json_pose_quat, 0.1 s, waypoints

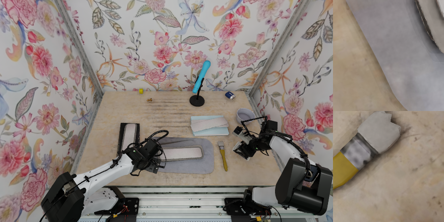R 268 -323 77, 33 33 -88, 70 -71 0, 64. L 191 168 62, 35 -7 -94, -34 -94 -6, 88. Camera -124 67 863, 64 1 -77, 0 -100 -1
{"right": {"position": [0.268, -0.323, 0.077], "rotation": [0.091, -0.898, -0.370, -0.222], "gripper": 0.064}, "left": {"position": [0.191, 0.168, 0.062], "rotation": [0.003, 0.969, -0.173, 0.179], "gripper": 0.088}}

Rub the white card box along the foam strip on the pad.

{"right": {"position": [0.269, -0.343, 0.085], "rotation": [0.115, -0.885, -0.363, -0.267], "gripper": 0.053}, "left": {"position": [0.197, 0.148, 0.079], "rotation": [0.046, 0.949, -0.258, 0.175], "gripper": 0.092}}
